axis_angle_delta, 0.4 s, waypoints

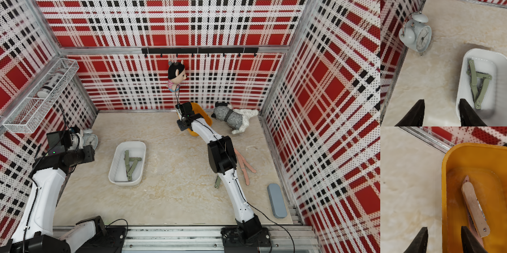R 596 -36 70, 61 21 -76, 48 -87 14, 42. L 288 379 225, 62 13 -78, 21 -98 0, 42. Camera -120 -73 902, 64 0 -77, 0 -100 0

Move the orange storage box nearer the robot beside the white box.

right position: -0.2 -0.4 -0.6; rotation: -0.39 0.71 0.59 1.3; gripper: 4.2
left position: 0.0 0.0 0.0; gripper: 4.3
